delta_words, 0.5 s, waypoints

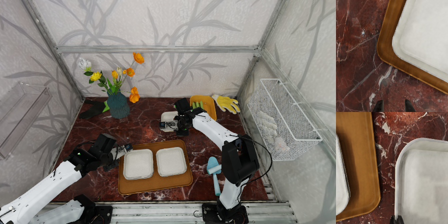R 47 735 497, -29 91 31, -5 -34 94, 3. L -250 730 344, 8 86 50, 45 42 -79, 22. Camera 864, 0 76 65, 100 0 0

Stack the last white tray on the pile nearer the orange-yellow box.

R right 18 up 19 near 73 tipnear 4 ccw 2 tipright 4 close 3 L right 10 up 13 away 29 tipaway 1 ccw 6 tipright 2 open 1
